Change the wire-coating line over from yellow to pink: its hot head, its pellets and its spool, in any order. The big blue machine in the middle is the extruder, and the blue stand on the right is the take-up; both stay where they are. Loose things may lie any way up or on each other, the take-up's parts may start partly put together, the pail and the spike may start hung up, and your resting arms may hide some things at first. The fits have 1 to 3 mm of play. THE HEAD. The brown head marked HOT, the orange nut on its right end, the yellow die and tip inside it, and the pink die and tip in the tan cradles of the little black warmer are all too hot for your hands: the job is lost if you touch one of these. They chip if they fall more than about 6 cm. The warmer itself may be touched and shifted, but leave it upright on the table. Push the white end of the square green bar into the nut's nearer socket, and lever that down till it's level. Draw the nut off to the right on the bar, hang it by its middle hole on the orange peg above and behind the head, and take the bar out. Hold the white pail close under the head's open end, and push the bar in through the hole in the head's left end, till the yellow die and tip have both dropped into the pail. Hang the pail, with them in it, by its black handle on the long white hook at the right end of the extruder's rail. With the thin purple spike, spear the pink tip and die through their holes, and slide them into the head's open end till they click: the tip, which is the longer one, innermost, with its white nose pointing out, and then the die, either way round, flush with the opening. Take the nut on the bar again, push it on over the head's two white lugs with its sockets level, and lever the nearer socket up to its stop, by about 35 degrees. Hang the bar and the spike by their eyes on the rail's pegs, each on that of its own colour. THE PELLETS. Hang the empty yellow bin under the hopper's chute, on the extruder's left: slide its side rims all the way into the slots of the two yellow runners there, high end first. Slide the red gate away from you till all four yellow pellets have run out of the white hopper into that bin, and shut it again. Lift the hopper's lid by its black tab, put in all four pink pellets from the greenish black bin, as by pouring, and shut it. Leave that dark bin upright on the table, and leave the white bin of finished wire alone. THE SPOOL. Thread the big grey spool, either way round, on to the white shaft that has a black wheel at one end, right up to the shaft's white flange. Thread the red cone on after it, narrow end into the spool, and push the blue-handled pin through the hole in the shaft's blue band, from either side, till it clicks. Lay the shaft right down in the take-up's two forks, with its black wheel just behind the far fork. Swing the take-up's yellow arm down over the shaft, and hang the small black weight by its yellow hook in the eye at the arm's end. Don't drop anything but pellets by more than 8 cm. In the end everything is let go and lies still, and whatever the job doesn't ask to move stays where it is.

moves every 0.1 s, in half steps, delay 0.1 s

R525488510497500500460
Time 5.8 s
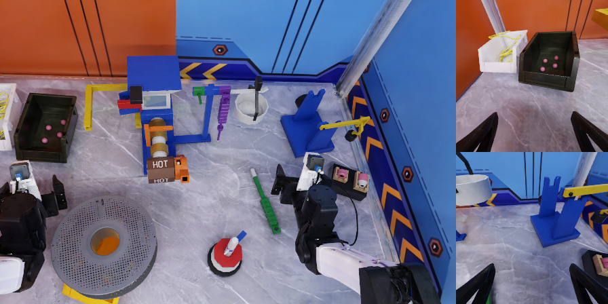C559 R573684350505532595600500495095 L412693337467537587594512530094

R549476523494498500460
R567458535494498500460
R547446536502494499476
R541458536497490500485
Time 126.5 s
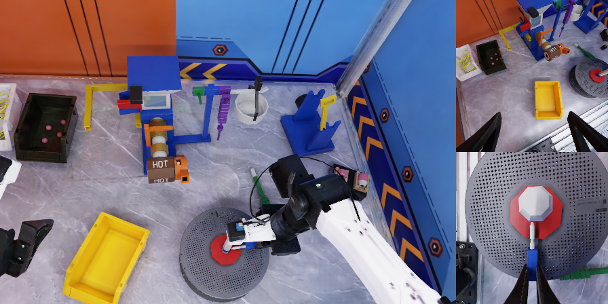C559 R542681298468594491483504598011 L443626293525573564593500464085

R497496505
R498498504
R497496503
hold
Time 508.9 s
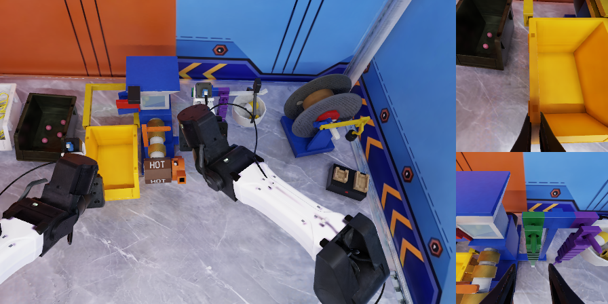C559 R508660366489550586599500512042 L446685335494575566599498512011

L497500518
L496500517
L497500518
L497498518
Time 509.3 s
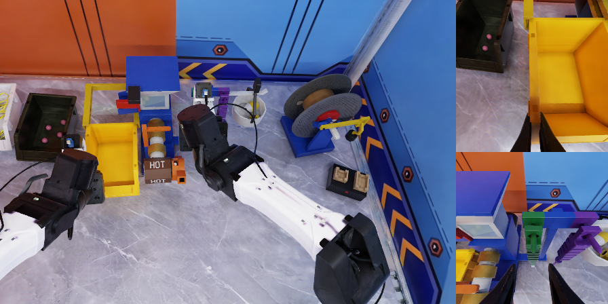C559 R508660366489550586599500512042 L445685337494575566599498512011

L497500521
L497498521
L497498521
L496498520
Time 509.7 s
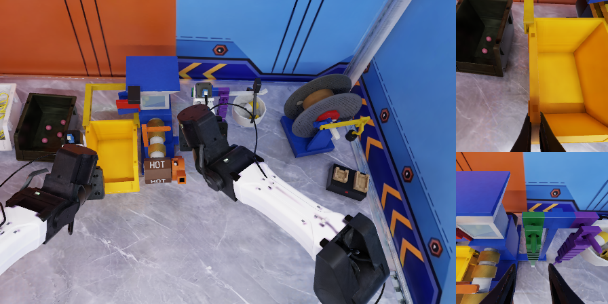C559 R508660366489550586599500512042 L445685340493575566599498512011

L497498521
L497498521
L497498521
L497498521
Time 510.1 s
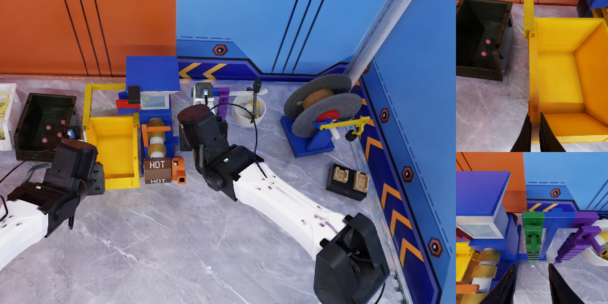C559 R508660366489550586599500512042 L445685342493575566599498512011

L496498522
L497498521
L497498521
L497498521
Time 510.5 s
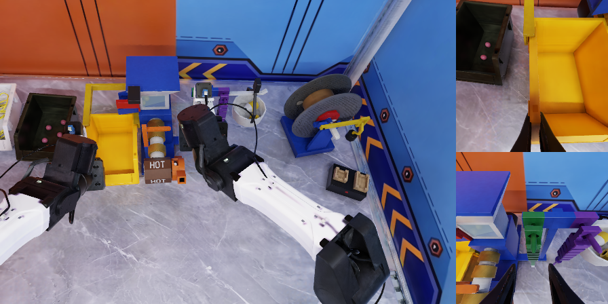C559 R508660366489550586599500512042 L444685345493575565599498512011

L497498521
L496498522
L496498522
L497498521
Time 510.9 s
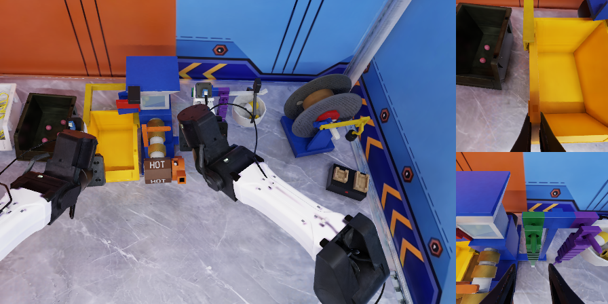C559 R508660366489550586599500512042 L444685347493575565599498512011

L497498521
L497498521
L496498522
L496498522
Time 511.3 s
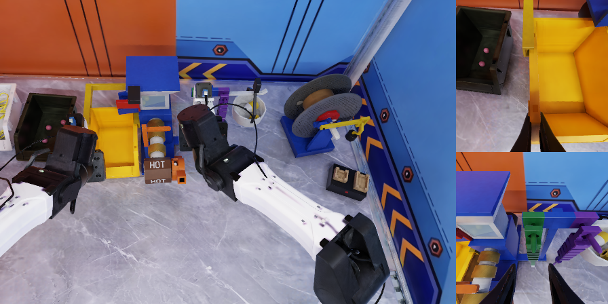C559 R508660366489550586599500512042 L444685350494575565599498512010

L496498522
L497498521
L497498521
L496498522
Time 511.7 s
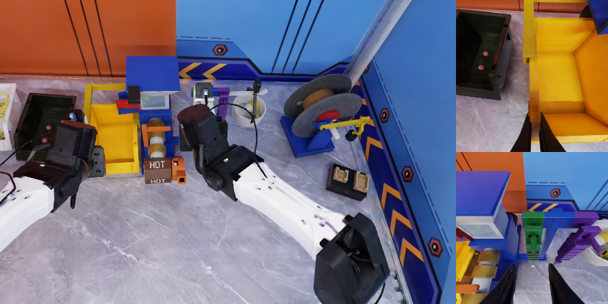C559 R508660366489550586599500512042 L443685353494575565599498512010

L496498522
L496498522
L496498522
L496498520
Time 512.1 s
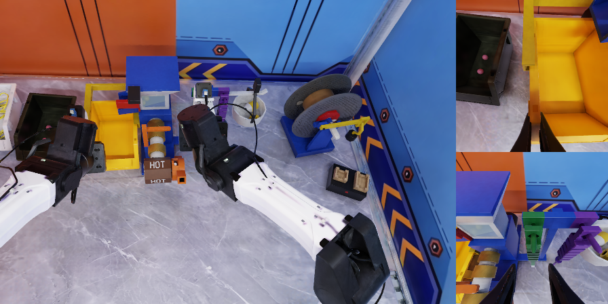C559 R508660366489550586599500512042 L443686355494575566599498512010

L496498520
L494496521
L494496521
L494496521
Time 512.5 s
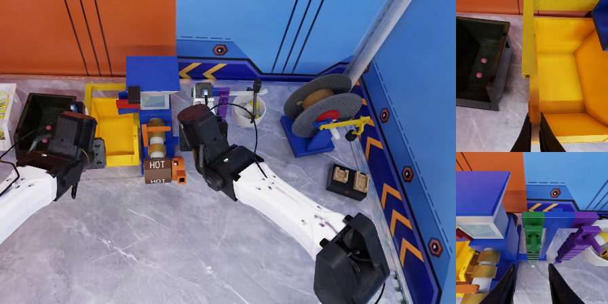C559 R508660366489550586599500512042 L443686358494575566599498512010

L496496520
L496496520
L494496521
L494496521
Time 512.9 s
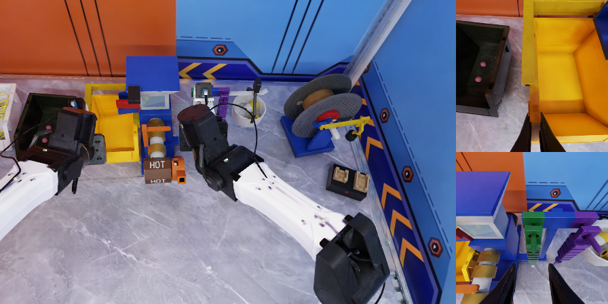C559 R508660366489550586599500512042 L442686361494575566599498512010

L496496520
L496496520
L496496520
L494496521
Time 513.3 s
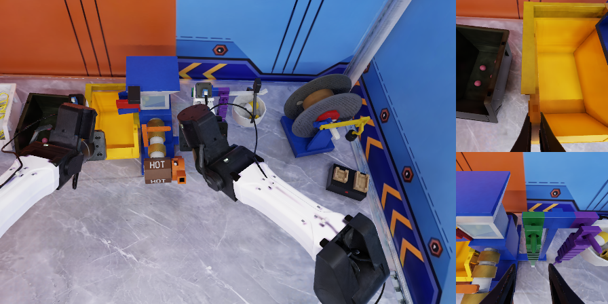C559 R508660366489550586599500512042 L442686363494575566599498512010

L496496520
L496496520
L494496518
L496496514
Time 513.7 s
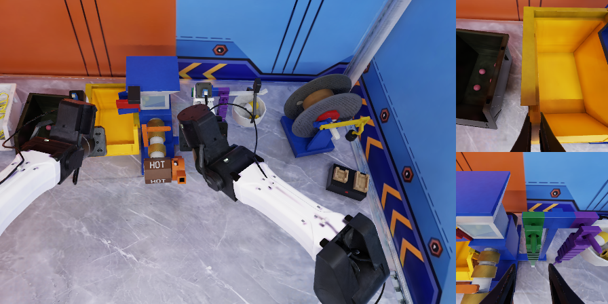C559 R508660366489550586599500512042 L442686366494575566599498512010

L496496511
L497496508
L498496510
L497496508
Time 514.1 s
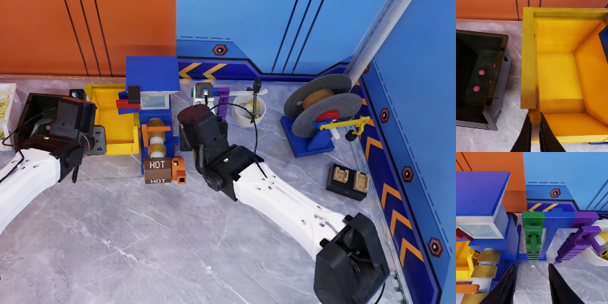C559 R508660366489550586599500512042 L442686366494576565599498512010

L498496510
L498496510
L497496508
L500500500500500500491
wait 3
L500500500500500500533
L500500500500500500533
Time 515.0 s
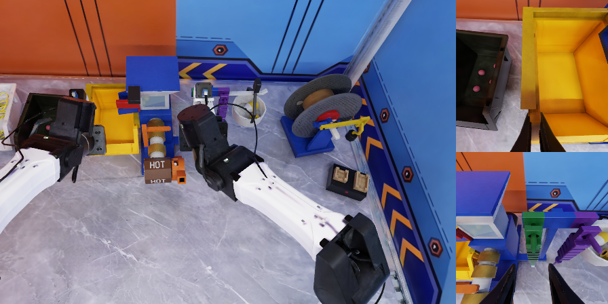C559 R508660366489550586599500512042 L442685366494576565599498511018

L499502498500500500524
L498514491
L498518486493500501500
L498518486493500501500
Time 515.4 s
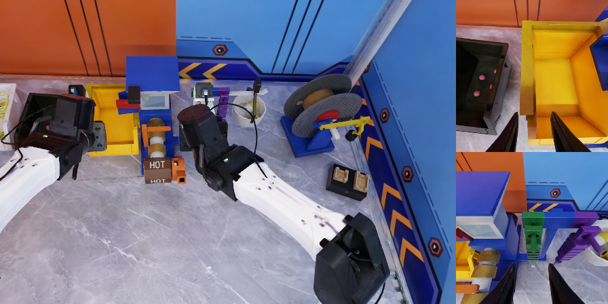C559 R508660366489550586599500512042 L442683368495574568599497511042

L498518486493500501500
L498518486493500501500
L498518486493500501500
L498514489493500501500
L499508493
L500504497
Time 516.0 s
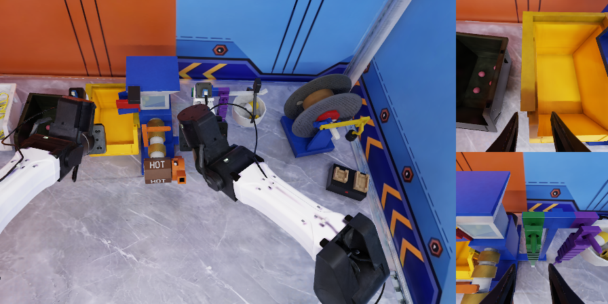C559 R508660366489550586599500512042 L442685366494576565599497511042

hold
hold
hold
L506472489503500500500
L512446477
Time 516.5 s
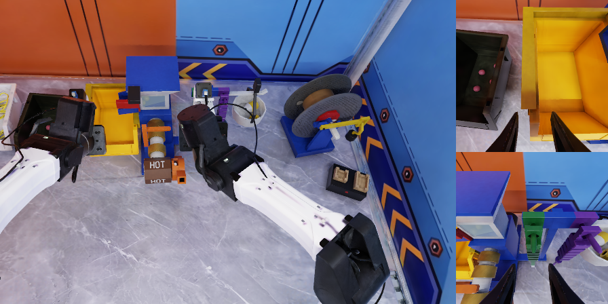C559 R508660366489550586599500512042 L442686366494576564599498512042

L510430465
L504410462504500499500
L505418475507500499500
L504440486507500499500
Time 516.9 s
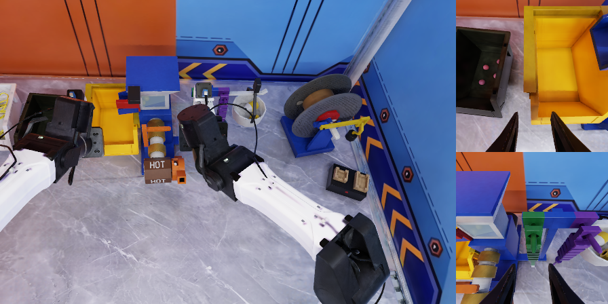C559 R508660366489550586599500512042 L442679360494578563599498511042

L505460496507500499500
L506466500507500499500
L507466502508500501500
L505464503510500499500
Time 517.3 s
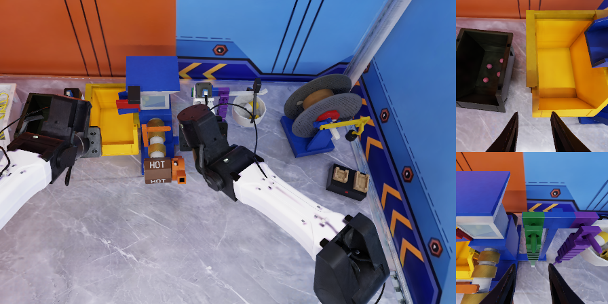C559 R508660366489550586599500512042 L442679360494578562599499511042

L505464503510500499500
L501468504510498499500
L500478506506498500500
L500490506
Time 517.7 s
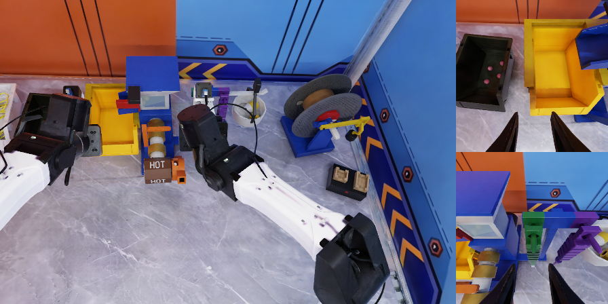C559 R508660366489550586599500512042 L443675360495576565599498511042

L498500504
L497506500
L499510498
L499510498
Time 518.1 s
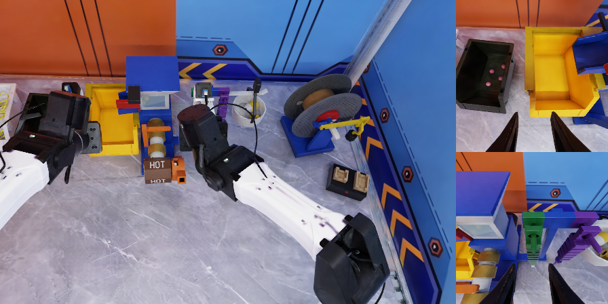C559 R508660366489550586599500512042 L442674360494575565599498511042

L499508498
L499508498
L499508498
L500508500
L500508500
L500508500
L500506500
L500506500
L500506500
L500506500
L500506500
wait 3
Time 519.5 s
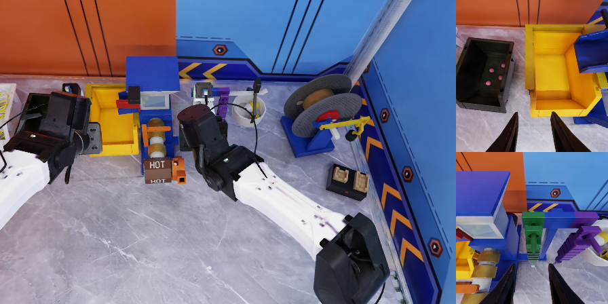C559 R508660366489550586599500512042 L442674360494576565599498511042

hold
R503486473502498487493 L493500501506512495500
R507474447505494472493 L489498502512524492500
R508472442506494471500 L490498501512526492500
R510468441508494464500 L497472505521532490500
R514474449510496457500 L513440515532540488500
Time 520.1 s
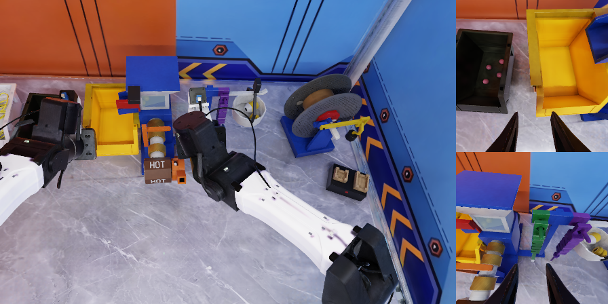C559 R506654359489547588598491517036 L439680359501577564600496504042

R509480455509496450500 L520432517538546486500
R500478460512494447500 L520436517539548484500
R492474475515496450500 L523448517538550483500
R487468488519496452500 L527456516537552484500
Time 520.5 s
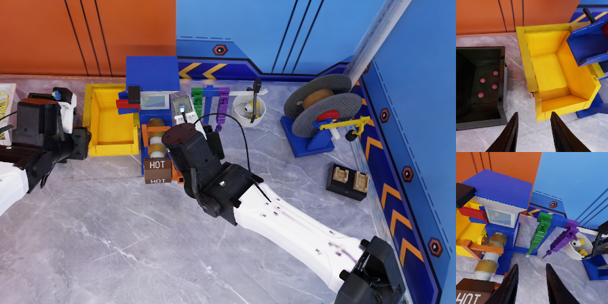C559 R504650353493543590593470521036 L439677361517569571598489487042

R479472494519494452500 L529462518535552483500
R470476502522494452500 L533472519535552483500
R464480507522494452500 L531478518534554484500
R460488508521494450500 L532484512534554484500
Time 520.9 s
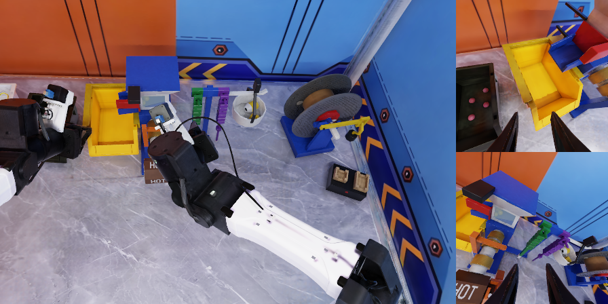C559 R500647351497535593582448523036 L440674364537557573593484466042

R458492510521492450500 L530470514537554484500
R458488510520492453500 L530456514539554484500
R456486514522492455500 L530446516542554485500
R454488514522492455500 L529436518545554485500
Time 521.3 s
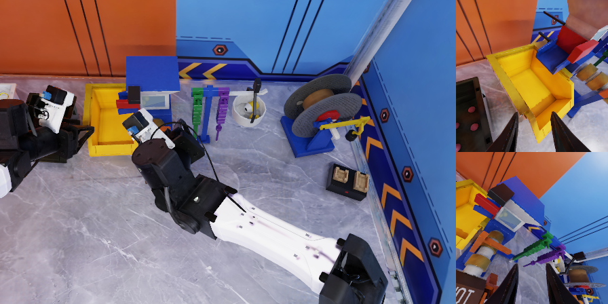C559 R494646351497528596567429522036 L442675366555547569583481447042

R452488515523492453500 L529434518547554483500
R449488515525492455500 L526438512545554485500
R449488515523492456500 L526448506544554486500
R448490516523490456500 L524454500541554486500
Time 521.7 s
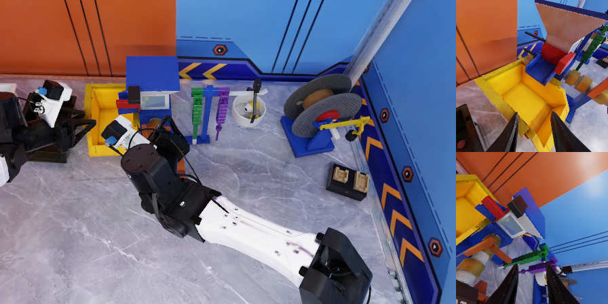C559 R488646352496519598547414518036 L444671370571532562569484429042

R448490516523490456500 L524454497541554486500
R446492515523488456500 L524452495539554484500
R448492516521488458500 L526450493539554484500
R448494516521488458500 L526450491538552486500
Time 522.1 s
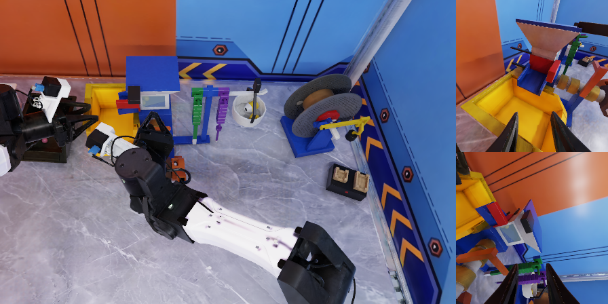C559 R482645354493510599526404511036 L447668373585518550552490415042

R455494515517490464500 L529456488529542488500
R462496514513492473500 L529464485520530493500
R469498511511492480500 L531470484513522494500
R472500511508494485500 L529476488510516496500
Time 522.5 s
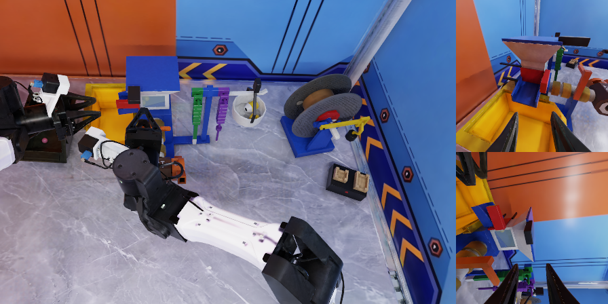C559 R478644356492504600510401505036 L449665373591510540541497409042

R475504511507494486500 L529480491507514496500
R475508514505496488500 L527484495506512498500
R476510512504496489500 L524486495506510498500
R476510512503496492500 L520488496504510499500
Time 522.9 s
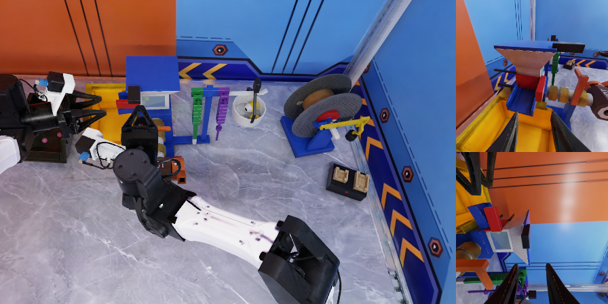C559 R477643356491502600504400502036 L453663373592509538538498408042

R479510510503496495500 L515490495504508499500
R481510509 L509490495504508499500
R482512507 L506494495502506499500
R482512507 L506494495502506499500
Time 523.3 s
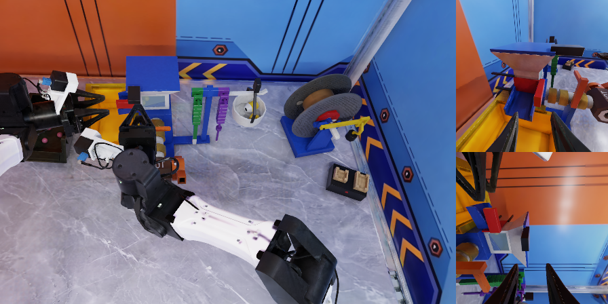C559 R476643356490501599502400501036 L454663373593509537537499407042

R482514507 L506494495502506499500
R485514505 L505494493502506499500
R491508502 L505496493502506499500
R496500501 L503498495
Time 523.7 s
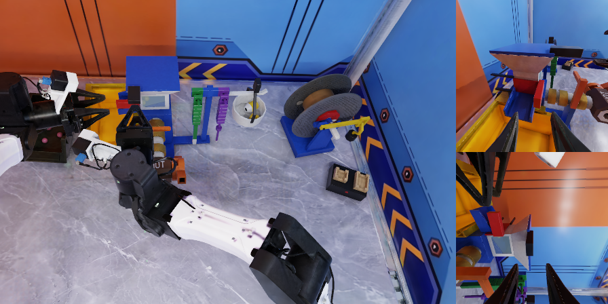C559 R474645357489501599501400501036 L454662373593508536536499407042

R498494501 L503498497
R500496500
hold
hold
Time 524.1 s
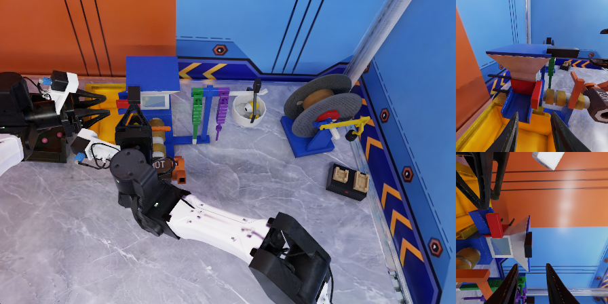C559 R474644357489500599502400501036 L455662373594508534534499406042

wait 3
L515502503
L529504506498500501500
L529504506
L528504510
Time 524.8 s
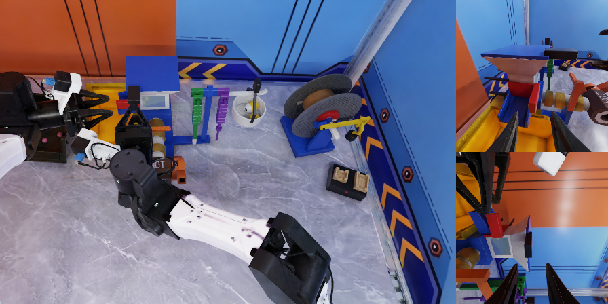C559 R474644357489500599502400501036 L459662372595507532532500405042

L519506516498494501500
L514504517500494503500
L510504515500494503500
L510504515500494503500
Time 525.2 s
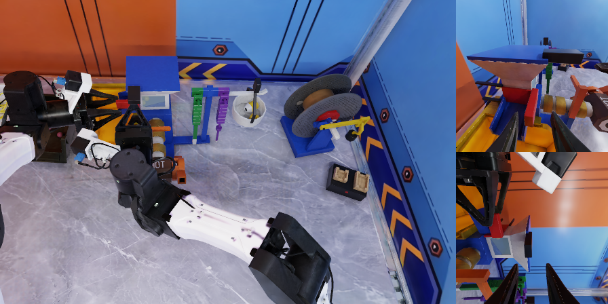C559 R474644357489500599502400501036 L462662373595508531531500405042

L509506513498492501500
L512508514497492503500
L515508514497494503500
L509508513498494501500
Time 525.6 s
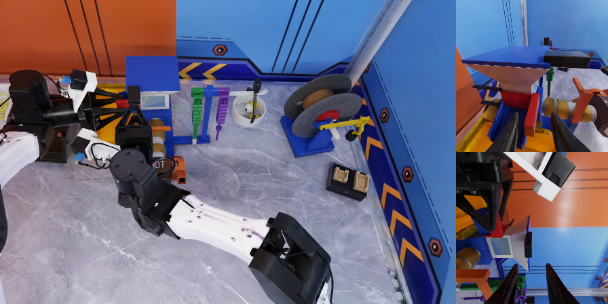C559 R474644357489500599502400501036 L465662374595508531531501405042

L502508511497494500500
L497508508496494501500
L497506508498494501500
L495504507498494501500
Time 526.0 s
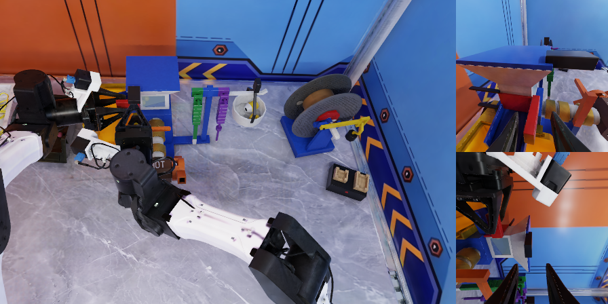C559 R474644357489500599502400501035 L465662375595508531531501405042

L495504507498494501500
L495504507
L497504503
hold
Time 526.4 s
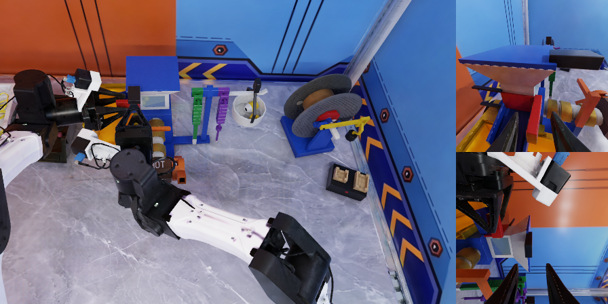C559 R474644357489501599502400501035 L465663375594508533533501406042

hold
L499502498497500500495
L499502498497500500495
L500502497497500500494
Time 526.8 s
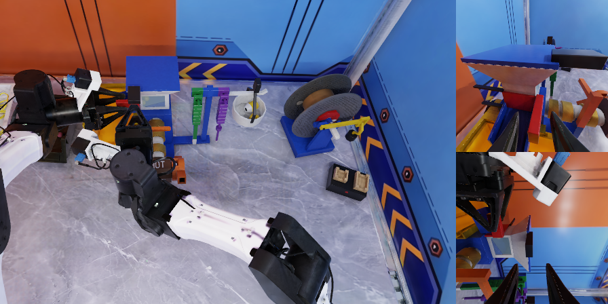C559 R474645357489501599502400501035 L465663376594509534534500406038

L502500499500500500494
L502500499500500500494
L499500498500500500494
L499500498500500500494
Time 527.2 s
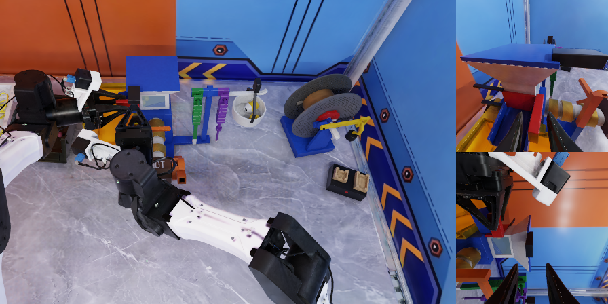C559 R474645357489501599502400501035 L465663376594509534534500406029

L499500498500500500494
L502500499500500500494
L502500499500500500494
L500500497500500500494
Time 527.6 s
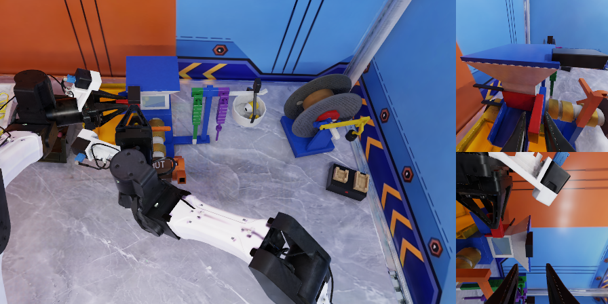C559 R474645357489501599502400501035 L465663376594509534534500406021

L499500498500500500494
L499498498500500500494
L500496500502500499494
L502496499502500499494
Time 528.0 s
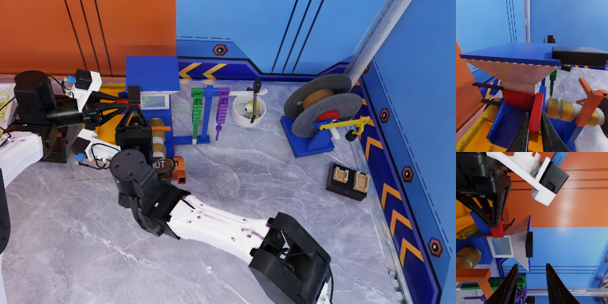C559 R474645357489501599502400501035 L465664376594509534534499406016

L502496499503500500495
L500496500500500500495
L500496500500500500507
hold
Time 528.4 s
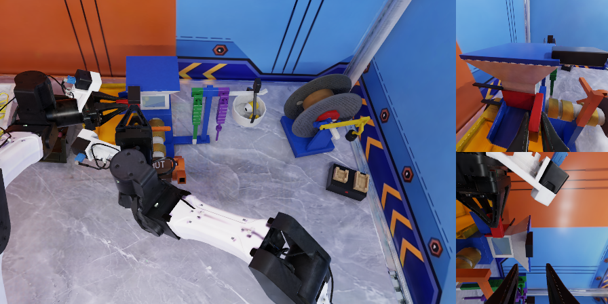C559 R474645357489501599502400501035 L465664376594509534534500406016

hold
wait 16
L496498511
L494496524
L492496533
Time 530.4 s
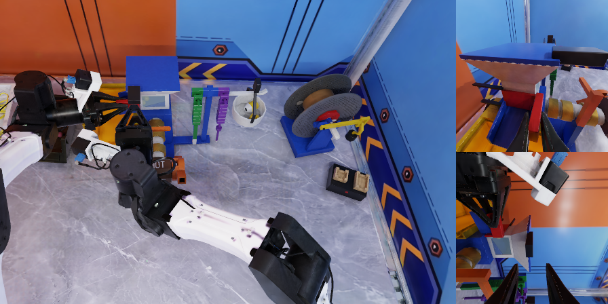C559 R474645357489501599502400501035 L465664376594510533534499406016

L493496543
L494496548
L494496548
L495496536506498500500
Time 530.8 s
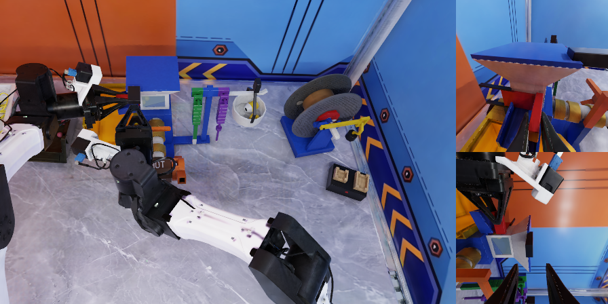C559 R474645357489501599502400501035 L464664381594510533533498406016

L495496534506498500500
L495496531506498500500
L495496536507496499500
L495496528507496499500
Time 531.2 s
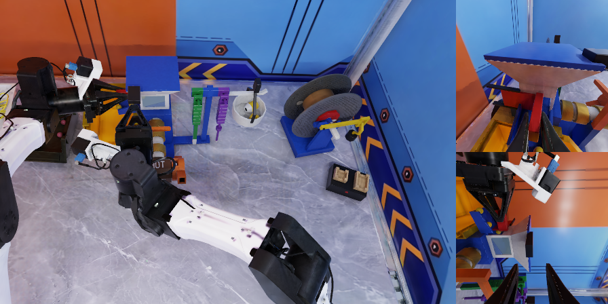C559 R474645357489501599502400501035 L464664384594510532533497406016

L495496528507496499500
L495496531507496499500
L495496536507496499500
L495496534507496499500
